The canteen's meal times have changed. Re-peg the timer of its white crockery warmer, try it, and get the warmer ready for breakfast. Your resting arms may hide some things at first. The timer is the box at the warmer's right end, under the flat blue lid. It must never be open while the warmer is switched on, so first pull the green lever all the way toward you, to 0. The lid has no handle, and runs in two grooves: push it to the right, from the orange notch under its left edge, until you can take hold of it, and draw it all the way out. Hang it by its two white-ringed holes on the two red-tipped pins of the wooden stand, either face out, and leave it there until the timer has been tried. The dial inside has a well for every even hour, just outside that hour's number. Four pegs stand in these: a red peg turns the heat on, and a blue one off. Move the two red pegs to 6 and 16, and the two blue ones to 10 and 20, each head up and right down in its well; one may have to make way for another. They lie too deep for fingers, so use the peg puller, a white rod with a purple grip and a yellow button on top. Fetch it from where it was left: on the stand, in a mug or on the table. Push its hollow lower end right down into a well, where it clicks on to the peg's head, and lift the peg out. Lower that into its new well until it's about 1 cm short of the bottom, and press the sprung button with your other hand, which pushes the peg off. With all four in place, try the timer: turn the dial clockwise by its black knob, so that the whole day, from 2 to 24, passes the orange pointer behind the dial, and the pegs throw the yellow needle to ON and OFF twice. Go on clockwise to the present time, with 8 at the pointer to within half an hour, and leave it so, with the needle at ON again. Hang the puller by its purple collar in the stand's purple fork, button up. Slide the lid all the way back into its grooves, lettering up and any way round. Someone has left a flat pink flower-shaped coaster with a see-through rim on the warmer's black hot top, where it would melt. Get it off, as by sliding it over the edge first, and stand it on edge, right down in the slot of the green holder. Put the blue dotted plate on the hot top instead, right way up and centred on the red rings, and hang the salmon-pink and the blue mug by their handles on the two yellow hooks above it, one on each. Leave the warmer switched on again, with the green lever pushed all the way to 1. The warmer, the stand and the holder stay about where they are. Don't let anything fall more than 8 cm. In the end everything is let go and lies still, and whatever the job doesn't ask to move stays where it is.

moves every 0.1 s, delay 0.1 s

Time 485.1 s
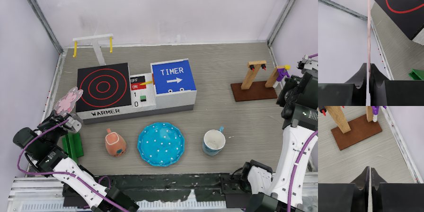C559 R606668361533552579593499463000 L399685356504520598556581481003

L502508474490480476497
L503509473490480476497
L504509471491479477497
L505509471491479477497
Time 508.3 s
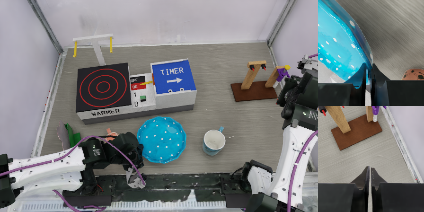C559 R606668361533551579593499463000 L476716330552583522424556468005

L498502500
L498502500
L498502500
L499502500
L499502500
L495483500495494498496
L491464501490489495496
L478447499488485492496
L468437498488483490496
L458452491492486492496
L451472483493491496496
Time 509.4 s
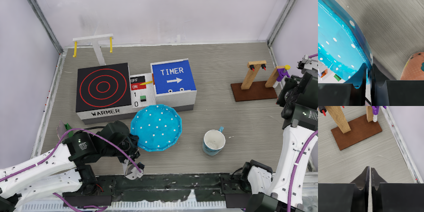C559 R606668361533551579593499463000 L471695334559575530440565454005

L450489479494494500496
L462500480493497503496
L464499485499497503496
L465496489505498503496
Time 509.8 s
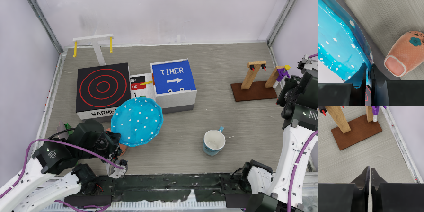C559 R606668361533551579593499463000 L457691332557574536447567447005

L465495491508498502496
L463494503510492505496
L467493511510491508496
L475492522504489510496
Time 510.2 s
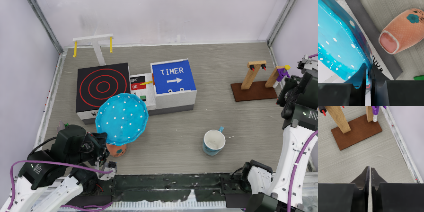C559 R606668361533551579593499463000 L445689333550570551453572449005

L480486529501488509496
L490484527500491506496
L493482534498491504496
L492480540499488503496
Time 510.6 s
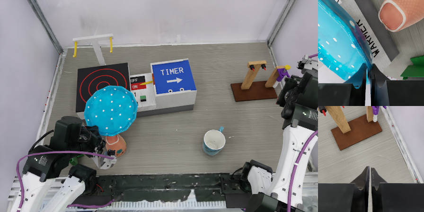C559 R606668361533551579593499463000 L439687340536575555454566440005

L491478540500487501496
L492479545501486500496
L493481546500485499496
L494484535501488498496
